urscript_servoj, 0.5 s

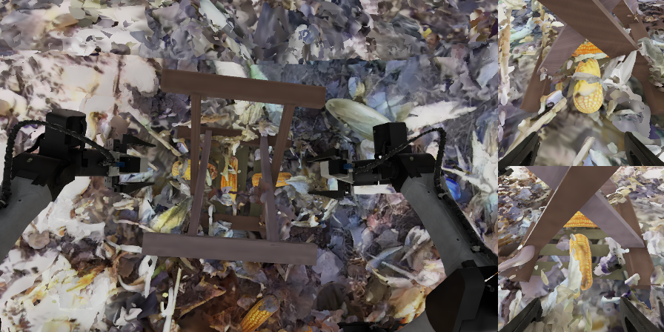R joints 3 126 88 -51 -60 -84, 398 -222 79, -4 87 -49, 100 0 -9, 74. L joints -12 126 87 -30 55 72, 424 155 74, 2 -84 -54, -99 4 -10, 82. Camera 356 -3 823, 9 -9 -99, 0 -100 9
servoj([0.0535, 2.2076, 1.5372, -0.8963, -1.0555, -1.4625]) # right
rq_move(53) # right
servoj([-0.2157, 2.2044, 1.5216, -0.5266, 0.9591, 1.2521]) # left
rq_move(30) # left

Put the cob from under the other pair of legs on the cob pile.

servoj([0.0570, 2.2036, 1.5492, -0.9171, -1.0226, -1.5554]) # right
rq_move(55) # right
servoj([-0.2160, 2.2413, 1.5232, -0.5143, 1.0895, 1.1633]) # left
rq_move(28) # left
